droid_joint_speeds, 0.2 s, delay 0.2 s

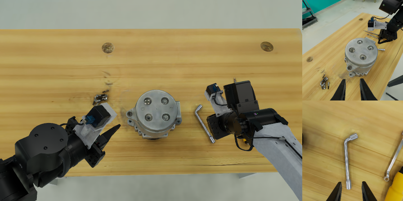R joints 9 81 49 -38 -4 -11, 298 -250 82, 33 13 -94, 35 -94 -1, 33. L joints -50 60 53 -21 -4 6, 239 45 268, 62 -62 -47, -75 -65 -14, 24. Camera 59 -40 795, 41 -1 -91, -3 -100 0

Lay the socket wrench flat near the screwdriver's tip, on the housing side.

[0.04, 0.03, -0.10, 0.04, 0.00, -0.02, 0.66, -0.04, 0.01, 0.03, 0.01, -0.03, -0.01, 0.75]
